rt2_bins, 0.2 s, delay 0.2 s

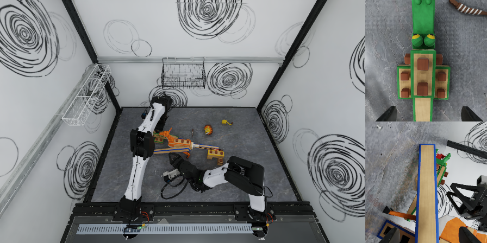R 267 114 80, 76 58 -30, 5 41 91, 62. L 466 214 108, 8 26 -96, 98 -20 2, 65. Camera -126 65 886, 64 -1 -77, 0 -100 1

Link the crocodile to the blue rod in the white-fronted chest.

0 128 128 128 129 128 128 81 127 128 127 128 129 128 75
